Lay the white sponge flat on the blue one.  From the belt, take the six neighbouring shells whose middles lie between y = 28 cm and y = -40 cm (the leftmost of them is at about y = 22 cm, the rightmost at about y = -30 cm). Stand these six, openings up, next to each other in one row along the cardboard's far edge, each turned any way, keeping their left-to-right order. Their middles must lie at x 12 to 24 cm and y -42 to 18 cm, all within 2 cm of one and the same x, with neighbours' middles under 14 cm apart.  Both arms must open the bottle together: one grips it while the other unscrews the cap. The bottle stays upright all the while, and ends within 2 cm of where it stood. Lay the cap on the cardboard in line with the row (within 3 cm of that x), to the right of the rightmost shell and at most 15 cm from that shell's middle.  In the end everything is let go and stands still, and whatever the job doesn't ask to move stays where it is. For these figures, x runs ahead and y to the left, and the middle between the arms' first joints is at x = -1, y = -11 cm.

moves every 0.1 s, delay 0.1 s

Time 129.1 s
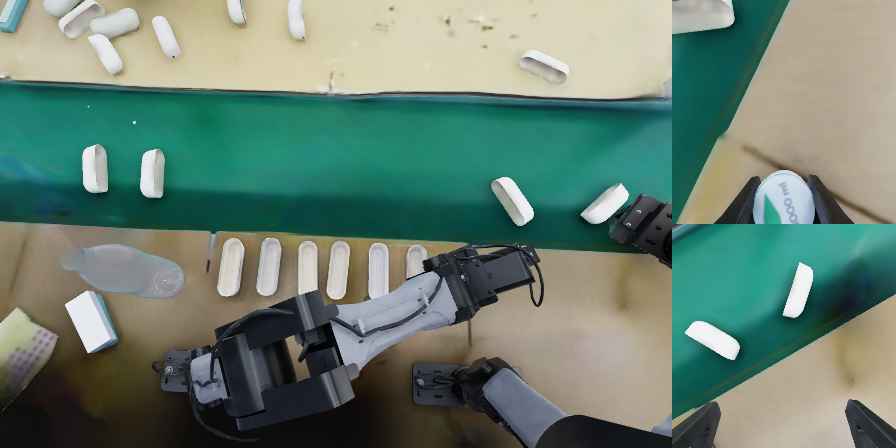C575 R614626285522590537584502446092 L568668275546586521538502407035

R499503495497501502500 L509514497499505497490
R500502496 L508515497499505498490
R500501498 L507515497499505498490
L507515497499505499490
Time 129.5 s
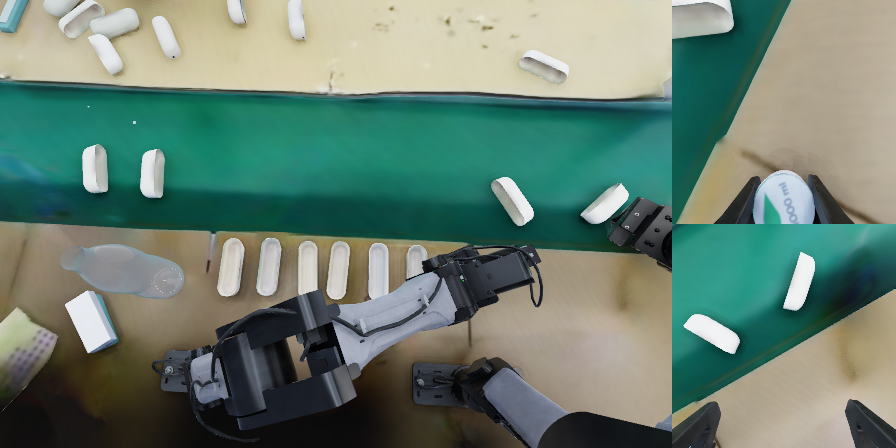C575 R614627284520592535584502446092 L569668275548585521537502407035

L505513497499504499490
L503507498499503499490
L502501499
L502499500
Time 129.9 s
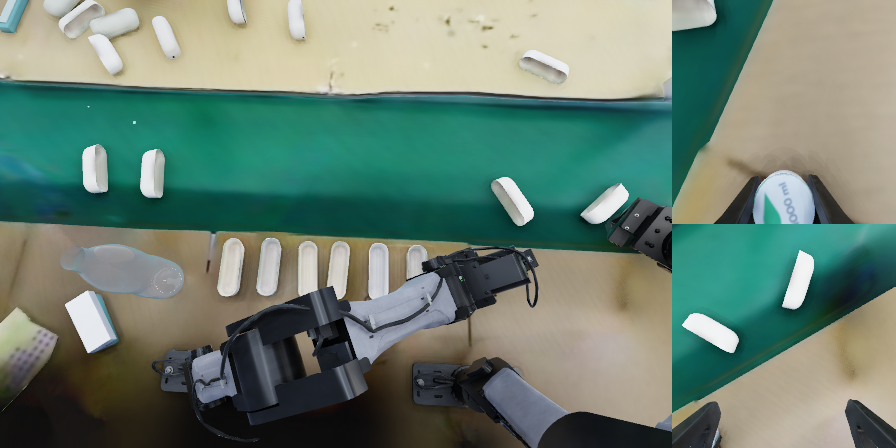C575 R614627284520592534584502446092 L570672274548586519534501406035

L502500500
L502499500
hold
hold
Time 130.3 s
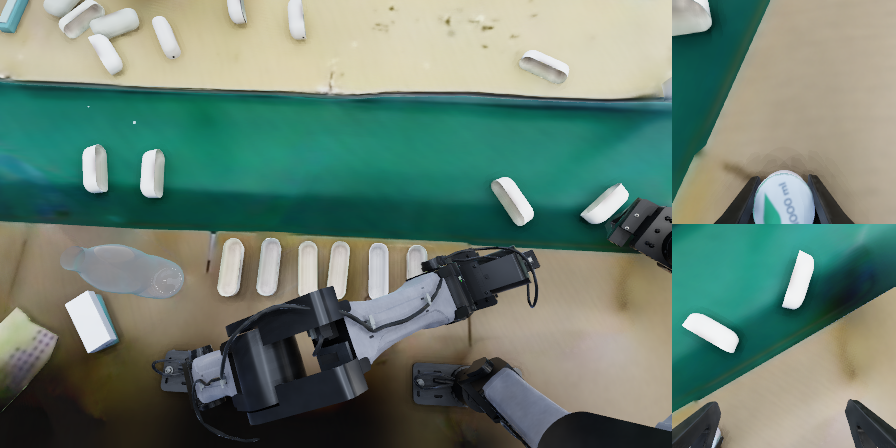C575 R614627284520592534584502446092 L571671274550585517533500405035

L498501502
L498501501
L498501501
L498501501
L498501501
L498501501
L498501501
L498501501
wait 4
L499501500500499501524
L499500500500499501524
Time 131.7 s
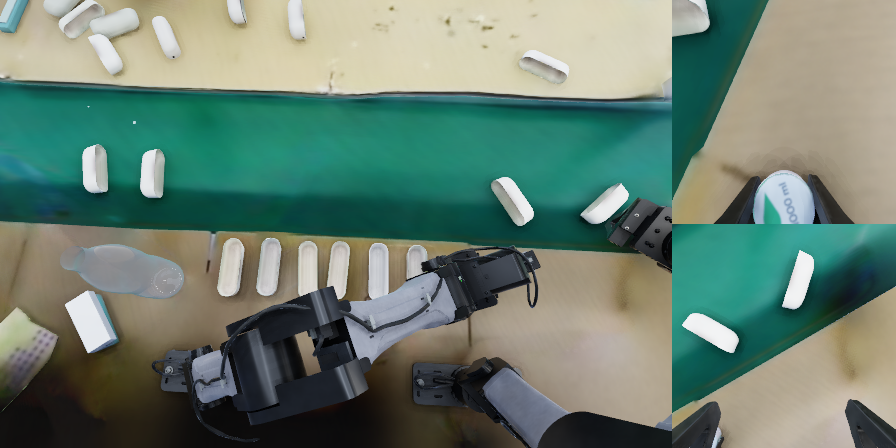C575 R614627284520592534584502446092 L571671273550585517532499405038

L499500501500499500516
hold
hold
hold
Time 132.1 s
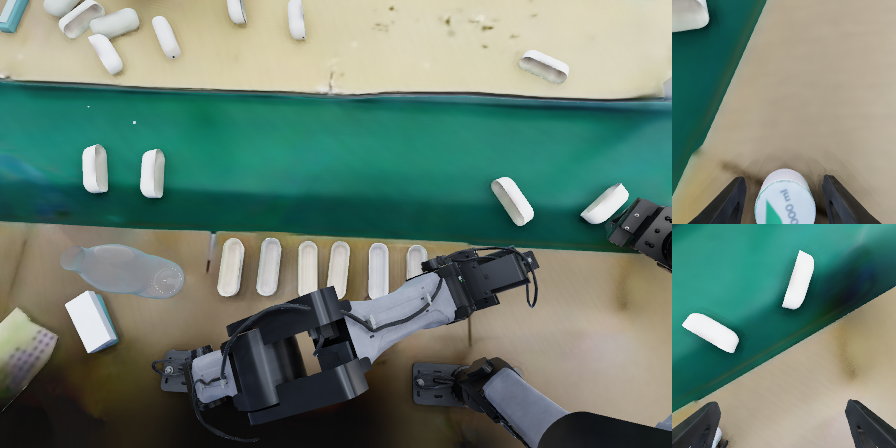C575 R614627284520592534584502446092 L571672273550585517533500405057

L501494500
L501489500
L501476500
L502462500
L498446502501498498500
